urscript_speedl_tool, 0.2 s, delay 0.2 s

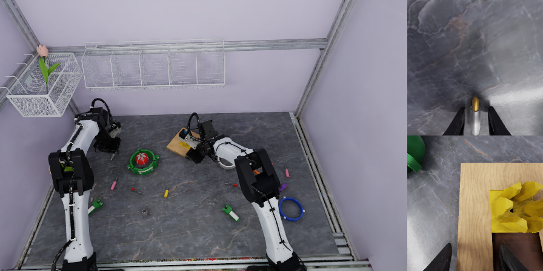R -63 864 597, -55 77 32, 50 0 86, 57. L -419 875 612, 2 99 13, 98 0 -18, 28. Camera 888, 0 78 63, 100 1 0

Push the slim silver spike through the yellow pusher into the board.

speedl(in_tool([0.000, 0.000, 0.000, 0.00, 0.00, 0.00]), a=5) # right
rq_move(100) # right
speedl(in_tool([0.000, 0.000, 0.000, -0.03, -0.01, 0.00]), a=5) # left
rq_move(255) # left
